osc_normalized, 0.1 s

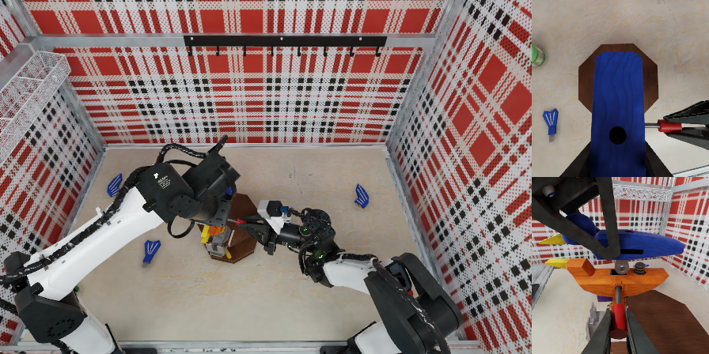R 269 -16 218, 27 96 3, 96 -27 1, 14. L 276 50 270, 49 -10 -87, -25 -97 -2, 36. Camera -124 -61 876, 64 -1 -77, -1 -100 1

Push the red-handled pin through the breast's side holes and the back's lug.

[0.000, 0.000, 0.000, 0.000, 0.000, 0.000, 1.00, 0.001, 0.002, 0.001, 0.000, 0.000, 0.000, 1.00]
